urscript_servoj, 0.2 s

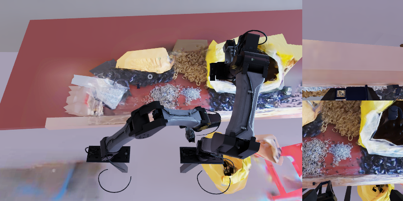R joints -13 76 99 -84 -5 -12, 276 -274 306, 48 -1 -88, 0 -100 1, 92. L joints -77 128 97 -61 -34 88, 193 -147 31, 55 18 -82, -26 97 4, 41. Camera -179 13 939, 46 1 -89, 1 -100 0
servoj([-0.2221, 1.3325, 1.7300, -1.4639, -0.0874, -0.2070]) # right
rq_move(0) # right
servoj([-1.3359, 2.2279, 1.6878, -1.0731, -0.5980, 1.5363]) # left
rq_move(142) # left

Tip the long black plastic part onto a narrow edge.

servoj([-1.3362, 2.2284, 1.6859, -1.0766, -0.5892, 1.5351]) # left
rq_move(93) # left
